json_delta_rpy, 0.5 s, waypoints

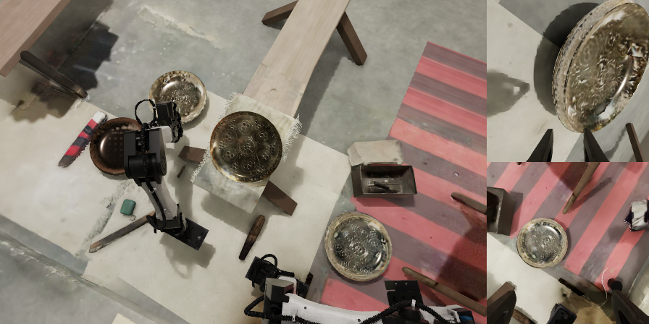R 116 -456 472, 28 -40 -87, -83 -56 0, 94. L 363 446 123, 46 32 -83, 68 47 56, 30. Camera 67 -32 1218, 24 13 -96, 47 -88 0

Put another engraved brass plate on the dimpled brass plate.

{"right": {"position": {"x": 0.1, "y": 0.1, "z": 0.0}, "rotation": {"roll": 0.0, "pitch": -0.1, "yaw": -0.1}}, "left": {"position": {"x": 18.4, "y": 12.8, "z": -31.0}, "rotation": {"roll": -0.1, "pitch": 0.1, "yaw": -0.1}}}
